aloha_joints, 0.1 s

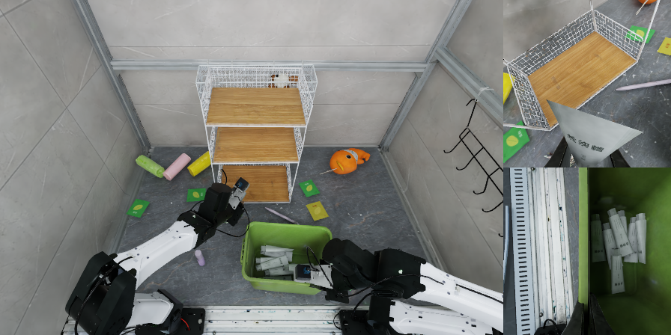R joints 66 48 46 -58 -6 -19, 70 -105 160, 11 50 -86, 99 -8 8, 3. L joints -32 75 43 -5 -4 12, 335 113 157, 72 -36 -60, -57 -80 -21, 27. Camera -129 59 883, 65 1 -76, 1 -100 0
[-0.558, 1.315, 0.757, -0.089, -0.078, 0.214, 0.31, 1.145, 0.834, 0.800, -1.011, -0.102, -0.340, 0.03]

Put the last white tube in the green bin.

[-0.608, 1.286, 0.962, -0.508, 0.025, 0.338, 0.00, 1.145, 0.834, 0.800, -1.011, -0.102, -0.340, 0.00]
